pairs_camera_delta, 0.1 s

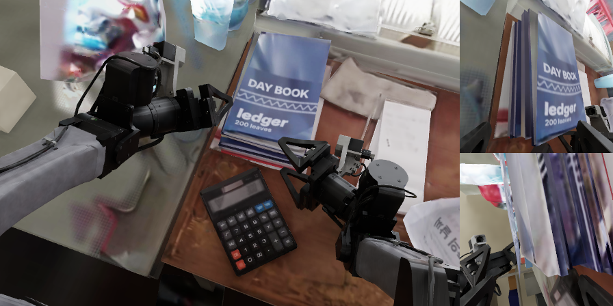R 104 10 690, -66 -54 52, 13 60 79, 92. L -40 -86 681, 66 -23 72, 73 -6 -69, 92. Camera 697, 0 -43 -90

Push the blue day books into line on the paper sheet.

R: position x=+3 y=+15 z=-33 rotation rx=-4.5 ry=-0.8 rz=+0.3 grip=-1 | L: position x=-19 y=-4 z=-38 rotation rx=-0.6 ry=+0.1 rz=+0.5 grip=-1
